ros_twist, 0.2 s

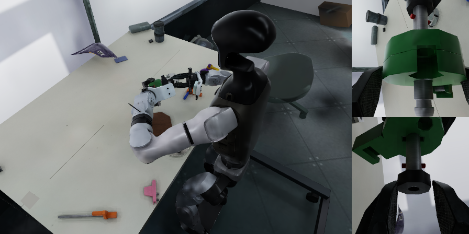R 287 -101 176, 70 71 9, 5 -17 98, 29. L 310 -18 191, 35 -81 -47, -51 26 -82, 68. Camera -109 506 825, 34 -54 -77, -84 -53 0

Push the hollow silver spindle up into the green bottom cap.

right_twist: {linear: {x: 0.009, y: 0.035, z: 0.006}, angular: {x: 0.00, y: 0.00, z: 0.00}}
right_gripper: {position: 0.015}
left_twist: {linear: {x: -0.001, y: -0.001, z: 0.002}, angular: {x: 0.00, y: 0.00, z: 0.00}}
left_gripper: {position: 0.055}
